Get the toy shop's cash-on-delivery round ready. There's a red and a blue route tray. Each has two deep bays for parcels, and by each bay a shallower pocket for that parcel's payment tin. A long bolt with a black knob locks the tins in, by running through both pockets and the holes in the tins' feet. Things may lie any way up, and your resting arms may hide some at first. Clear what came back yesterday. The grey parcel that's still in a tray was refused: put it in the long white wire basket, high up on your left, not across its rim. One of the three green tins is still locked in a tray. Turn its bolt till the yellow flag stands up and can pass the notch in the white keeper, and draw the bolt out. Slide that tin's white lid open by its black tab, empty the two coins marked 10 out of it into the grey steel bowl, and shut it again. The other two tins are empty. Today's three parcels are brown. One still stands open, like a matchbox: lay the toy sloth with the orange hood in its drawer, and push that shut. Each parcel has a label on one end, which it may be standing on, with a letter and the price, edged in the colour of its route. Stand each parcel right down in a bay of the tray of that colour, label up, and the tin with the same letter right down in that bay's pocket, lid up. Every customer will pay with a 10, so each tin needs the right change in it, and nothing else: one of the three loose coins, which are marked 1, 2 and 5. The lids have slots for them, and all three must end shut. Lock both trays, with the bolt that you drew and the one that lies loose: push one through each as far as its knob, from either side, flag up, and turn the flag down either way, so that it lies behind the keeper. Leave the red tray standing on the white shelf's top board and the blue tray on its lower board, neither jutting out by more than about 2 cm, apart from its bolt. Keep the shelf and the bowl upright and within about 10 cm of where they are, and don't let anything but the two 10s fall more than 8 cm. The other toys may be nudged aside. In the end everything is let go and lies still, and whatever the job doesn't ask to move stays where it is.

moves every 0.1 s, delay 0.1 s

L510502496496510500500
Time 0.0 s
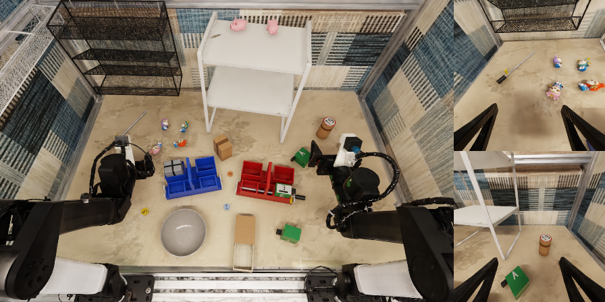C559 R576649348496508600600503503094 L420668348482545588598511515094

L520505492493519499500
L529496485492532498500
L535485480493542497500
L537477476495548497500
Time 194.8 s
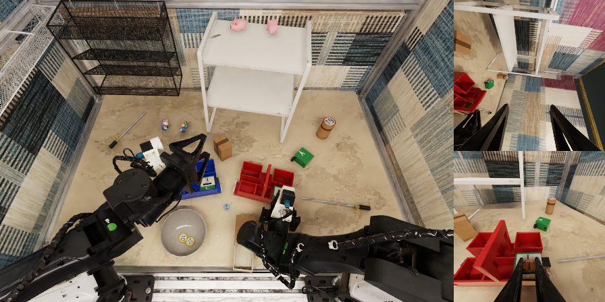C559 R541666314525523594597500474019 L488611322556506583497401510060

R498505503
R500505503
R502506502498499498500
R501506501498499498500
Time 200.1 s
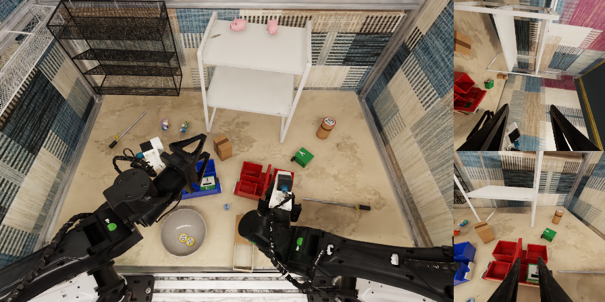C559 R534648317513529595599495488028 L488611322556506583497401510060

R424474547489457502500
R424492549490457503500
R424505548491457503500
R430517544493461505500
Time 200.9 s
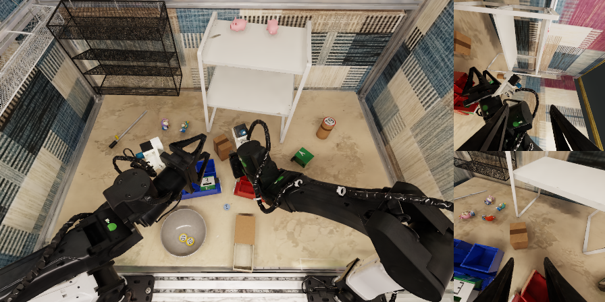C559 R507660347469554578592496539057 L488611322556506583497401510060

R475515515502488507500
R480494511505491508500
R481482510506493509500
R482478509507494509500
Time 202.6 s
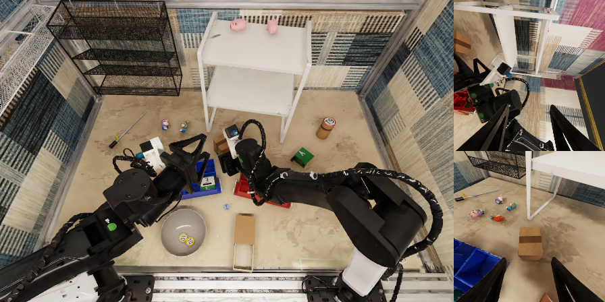C559 R500666352456550574586501550069 L488611322556506583497401510060

R502503499
R502502499
R502502499
R500503501
R499504503500499499500
R496508509
R492509515501498500500
R488507519
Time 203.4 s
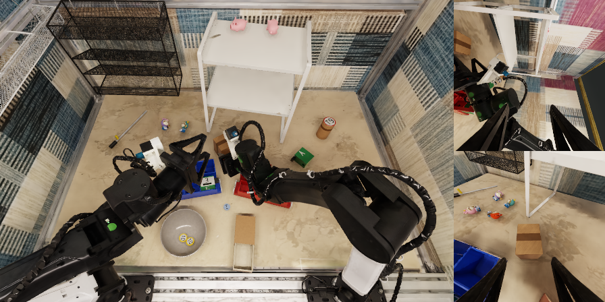C559 R500669352457552574587500550069 L488611322556506583497401510060

R486502519502498502500
R486498517503498502500
R488495513503498502500
R490495511502498502500
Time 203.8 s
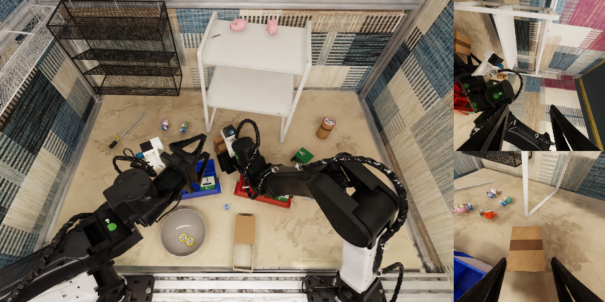C559 R498674357457553573586500551069 L488611322556506583497401510060

R491496510502499502500
R491497510
R491498510
R492498509
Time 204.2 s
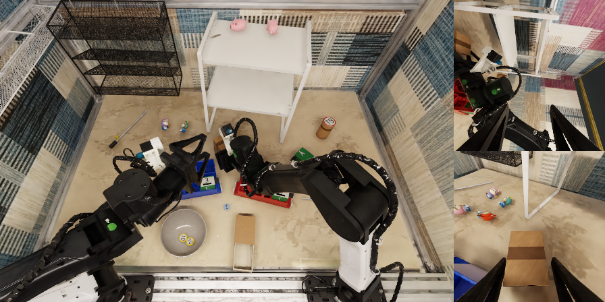C559 R497676359457553573586500551069 L488611322556506583497401510060

R492496509
R492495508
R493493507
R494493505
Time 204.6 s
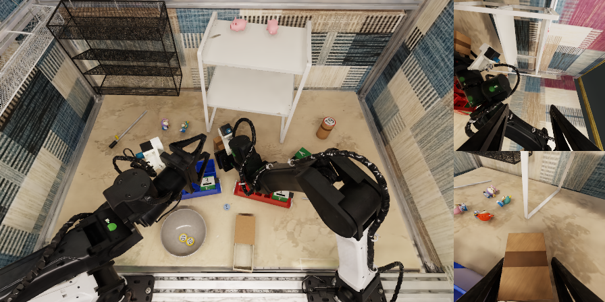C559 R496677361457553573586500551069 L488611322556506583497401510060

R494492505
R494492504
R494492504
R494492504
R495494503
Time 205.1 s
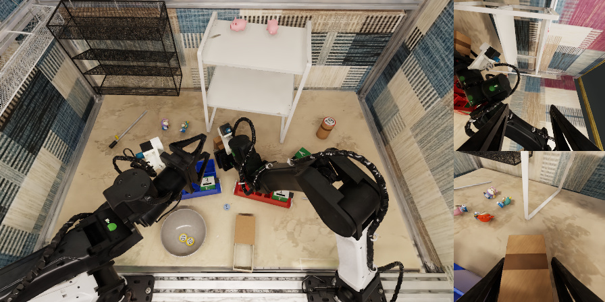C559 R495676361456552574586500551069 L488611322556506583497401510060

R497497502
hold
hold
hold
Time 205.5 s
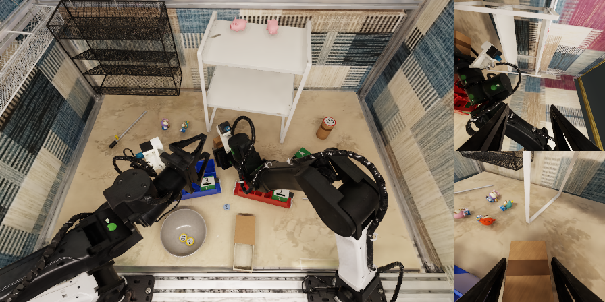C559 R494675362455551574586501551069 L488611322556506583497401510060

hold
hold
R500499500499500500465 L501498497506504507500
R500500500499500500465 L503497494511507515500
R500500500499500500481 L503492489522512525500
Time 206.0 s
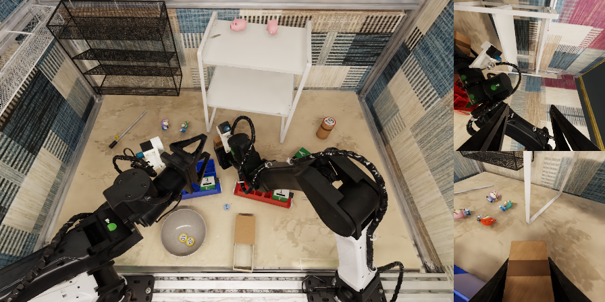C559 R494675362455550574586501552043 L489611321558506581501400506060

R501501499499500499492 L500487486530514532500
R502499497498500499492 L497485485536515536500
R502496496496500500492 L498486484540515537500
R500481494493500505490 L499489486542515537500
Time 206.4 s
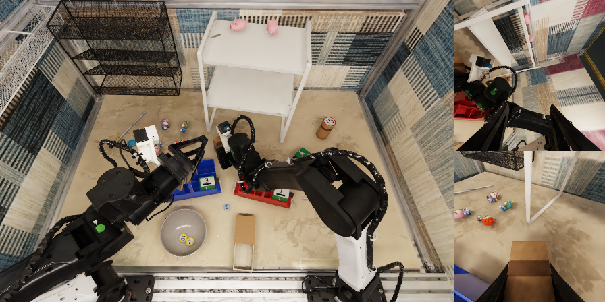C559 R494675362455551573586501552043 L487606318565500576525405479060

R499465491491500510490 L501491486543514537500
R497442488488501521490 L501493487545513536500
R494420488487501531490 L502492487546513534500
R493405487486501538490 L501492489548512532500
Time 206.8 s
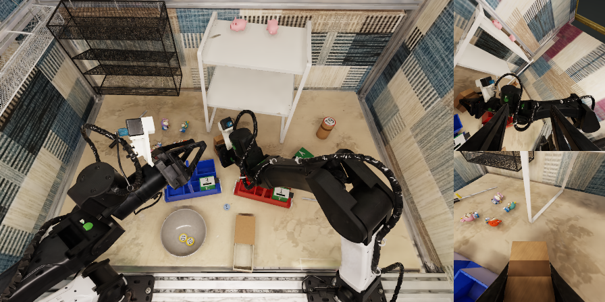C559 R494669360451554569585513551043 L485602317574496567548434442060

R493401484484500542490 L501491489550511530500
R495405478480498544490 L502493490552510528513
R496410473478495544490 L503496492552510528513
R499416467476492544490 L503501495553509527507
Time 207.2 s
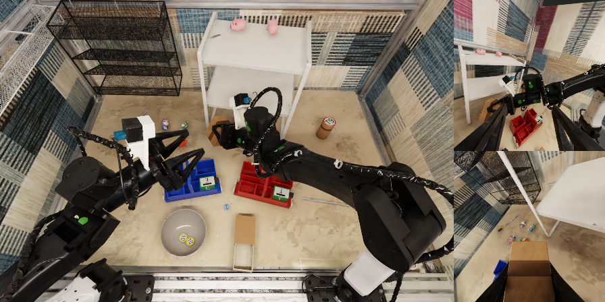C559 R493638357431538562570556544043 L484599316583490555554488417072

R501419463475489544490 L502501496553508526500
R504428456474486543490 L502503496554507524500
R508438451474483541490 L502505496555507523500
R512459448476482535490 L502508498555506522500
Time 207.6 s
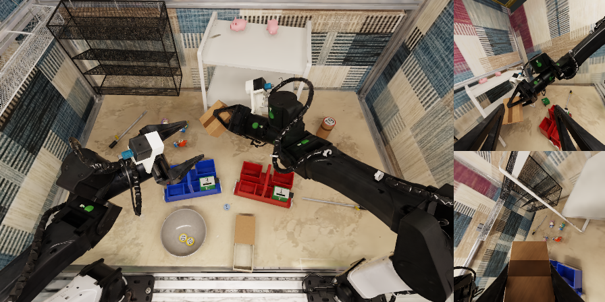C559 R495617348415519549537588530043 L484600317589486544545542421072

R514473449477482530490 L501511499555506521500
R512486460483487521490 L501513501555505520500
R510493470489491514490 L501516502555505519500
R506492480496495509490 L501519504554505518500
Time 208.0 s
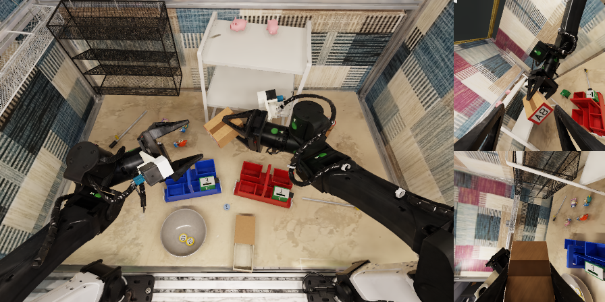C559 R499614337407508536513598512043 L484603319594486531528583453072

R504491487500497506490 L501521506554505517500
R503488490502498504490 L501521509550505515500
R504489492503499503490 L501520512546505513500
R504490492502499503490 L500514513533503509500
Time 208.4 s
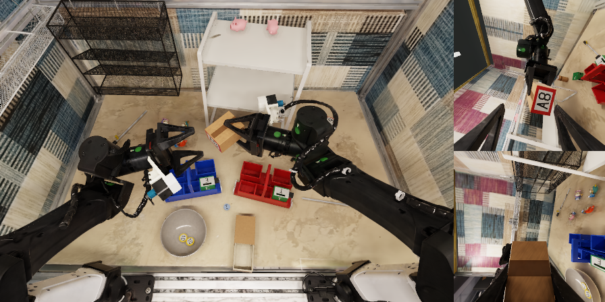C559 R499615336406506534510599510043 L484611323597489520512599496072

R504490492503500502490 L499512512520502506500
R503492493502500502490 L499507507510501503500
R501495496 L499504505504500501500
L499502504
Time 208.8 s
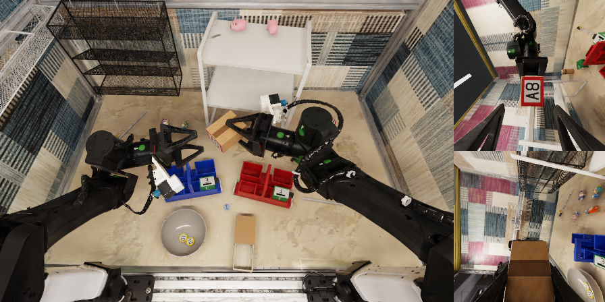C559 R501612334406503534508599512043 L484613325598490516508599513072

R499504500 L499503505
R500504500 L499504505
R499503500 L499505505497500501500
L499504505497500501500
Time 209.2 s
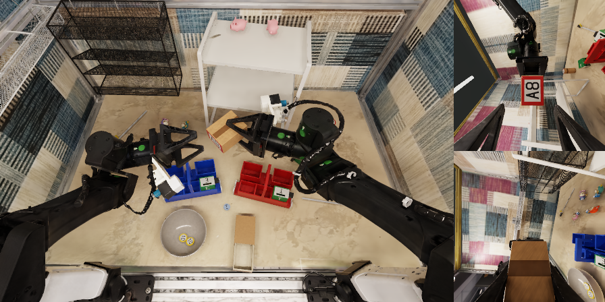C559 R501612334406503534508599512043 L484613325598489516508598516073

L500503503
L500503502497500501500
L500503501
hold
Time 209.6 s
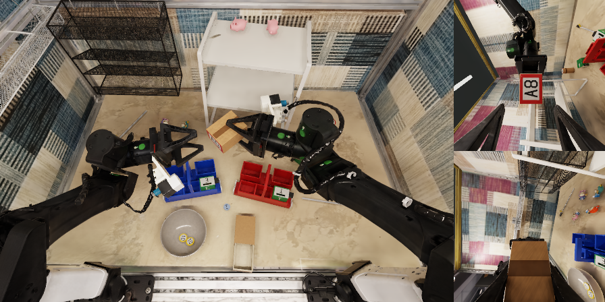C559 R501612334406503534508599512043 L484614325598490516508599514073

hold
hold
hold
hold
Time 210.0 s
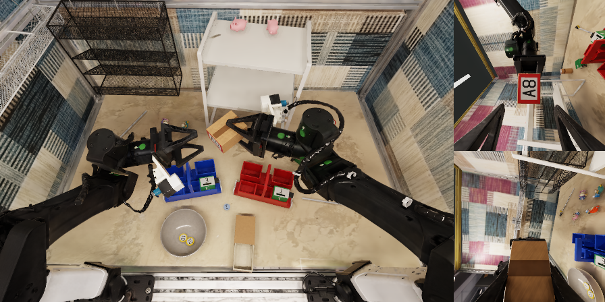C559 R501612334406503534508599512043 L484615326598491516507599512073

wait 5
L502497501500499499500
L504497503499498499500
L510494504499497499500
L516491506499496499500
L522492505500497499500
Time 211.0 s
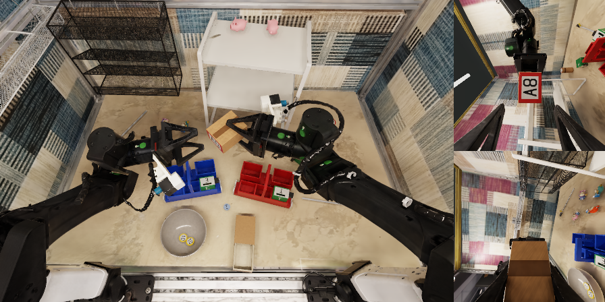C559 R501612334406503534508599512043 L486613327598490518507599512073

L522494505500497499500
L519497505500497499500
L516501505
L514504506
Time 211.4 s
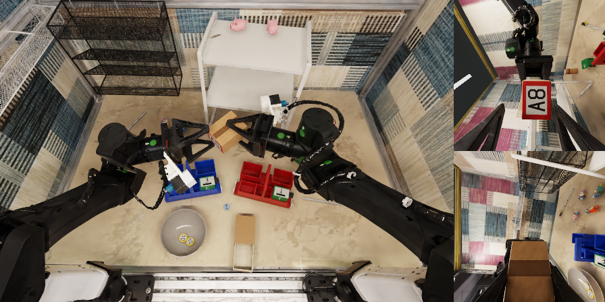C559 R501612334406503534508599512043 L491611327598489518508599514073

L513506505
L512506505499499500500
L510504504
L510504503
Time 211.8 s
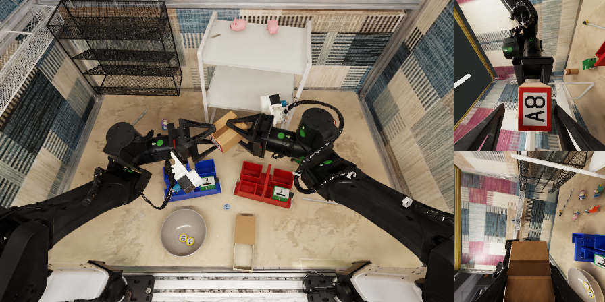C559 R501612334406503534508599512043 L495612328598490518508599513073

L510503501499501500500
L508503500
L506503501
L504503500
